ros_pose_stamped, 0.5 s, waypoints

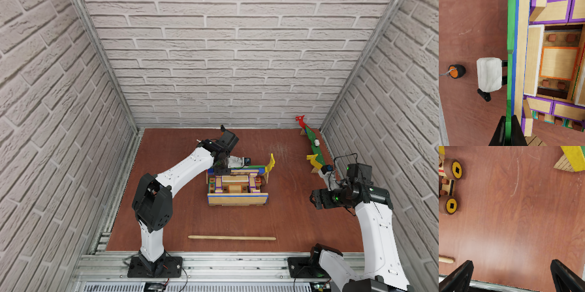R 211 -337 186, 41 8 -91, 17 -99 0, 87. L 364 36 164, 36 -19 -91, -93 -1 -36, 4. Camera -118 65 903, 63 0 -78, 0 -100 0
right_pose: {position: {x: 0.2113, y: -0.3368, z: 0.1861}, orientation: {x: -0.973, y: -0.083, z: -0.214, w: 0.021}}
right_gripper: {position: 0.0873}
left_pose: {position: {x: 0.3635, y: 0.0364, z: 0.1639}, orientation: {x: -0.683, y: 0.700, z: -0.197, w: 0.064}}
left_gripper: {position: 0.0039}

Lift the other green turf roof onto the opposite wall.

right_pose: {position: {x: 0.2114, y: -0.3369, z: 0.1862}, orientation: {x: -0.973, y: -0.084, z: -0.215, w: 0.020}}
right_gripper: {position: 0.0883}
left_pose: {position: {x: 0.3662, y: 0.0427, z: 0.1422}, orientation: {x: -0.688, y: 0.702, z: -0.170, w: 0.069}}
left_gripper: {position: 0.0000}
